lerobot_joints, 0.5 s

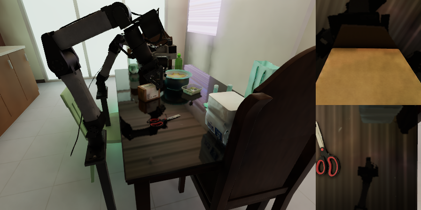R joints -13 76 97 -85 -5 -11, 268 -355 298, 45 -1 -89, -2 -100 0, 92. L joints -23 121 103 -71 8 -50, 367 128 75, -5 -11 -99, 44 -89 8, 92. Camera 124 -916 501, 22 85 -47, 97 -26 0
{"right_j1.pos": -13.3, "right_j2.pos": 75.7, "right_j3.pos": 97.5, "right_j4.pos": -85.0, "right_j5.pos": -4.5, "right_j6.pos": -10.8, "right_grip.pos": 100, "left_j1.pos": -23.5, "left_j2.pos": 121.0, "left_j3.pos": 102.8, "left_j4.pos": -71.3, "left_j5.pos": 7.9, "left_j6.pos": -49.8, "left_grip.pos": 99}

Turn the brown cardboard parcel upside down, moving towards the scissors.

{"right_j1.pos": -13.3, "right_j2.pos": 75.7, "right_j3.pos": 97.5, "right_j4.pos": -85.0, "right_j5.pos": -4.5, "right_j6.pos": -10.8, "right_grip.pos": 100, "left_j1.pos": -24.2, "left_j2.pos": 124.3, "left_j3.pos": 103.5, "left_j4.pos": -72.8, "left_j5.pos": 5.8, "left_j6.pos": -51.1, "left_grip.pos": 100}
